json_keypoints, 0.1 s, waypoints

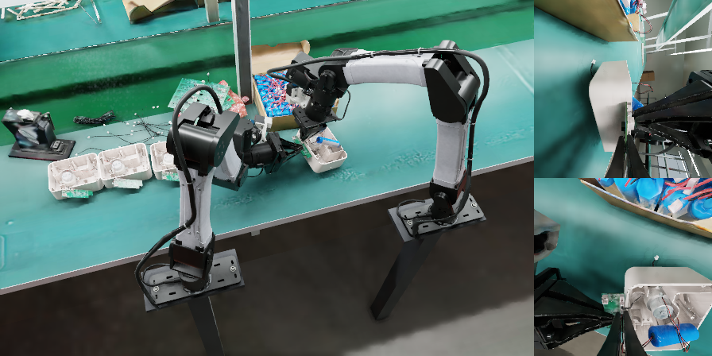R 274 -38 86, 6 24 -97, 26 -94 -21, 2. L 255 -15 68, 13 -96 -24, -10 -25 96, 2. Camera -443 269 1004, 55 -16 -82, -27 -96 0
{"right": {"points": [267.3, -66.8, 202.3, 271.5, -28.0, 88.3, 277.3, -48.9, 83.6]}, "left": {"points": [239.0, 100.4, 96.4, 253.5, -17.9, 78.5, 255.7, -12.4, 57.3]}}

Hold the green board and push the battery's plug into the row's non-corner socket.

{"right": {"points": [267.1, -68.8, 206.7, 271.9, -29.2, 93.1, 277.0, -48.0, 88.5]}, "left": {"points": [237.8, 100.4, 96.0, 254.0, -17.2, 75.8, 255.7, -11.9, 56.6]}}
